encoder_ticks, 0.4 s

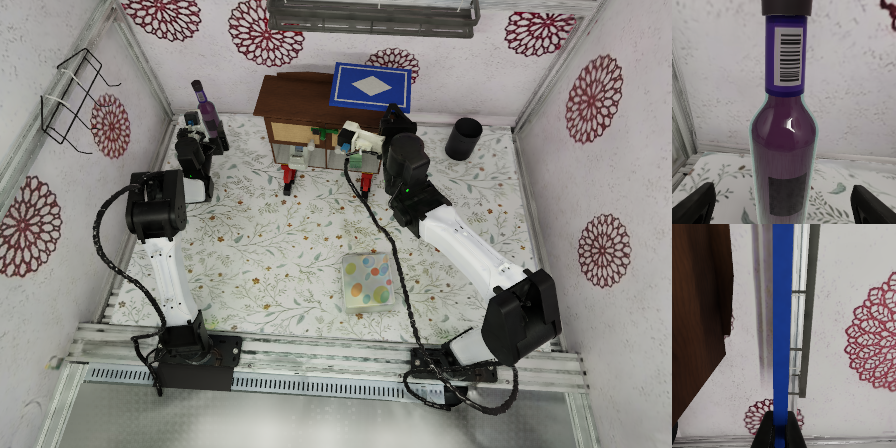R joints 31 88 69 18 28 -89, 448 -115 365, 100 6 2, -2 -1 100, 7. L joints 9 136 74 57 1 1, 611 392 104, 99 12 -7, 12 -99 0, 83. Camera -122 -21 935, 46 1 -89, 5 -100 1
2400,3052,2837,2248,2365,1039,7,2155,3590,2890,2698,2060,2057,83

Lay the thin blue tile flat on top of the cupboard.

2550,3199,2909,2294,2519,1050,0,2155,3590,2890,2698,2060,2057,84
